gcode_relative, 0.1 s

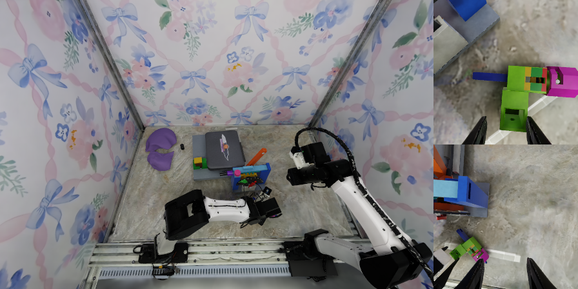R 249 -249 212, 41 8 -91, 17 -99 -1, 48. L 164 -103 55, 40 -28 -87, -60 -80 -2, 42. Camera -116 85 900, 62 -1 -78, -1 -100 0

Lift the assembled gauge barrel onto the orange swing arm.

T1 G91 G1 X-0.9 Y2.0 Z-1.6 A0.2 B0.5 C-0.7 S48.6
T2 G91 G1 X0.2 Y16.5 Z0.3 A0.0 B-2.6 C5.1 S42.7
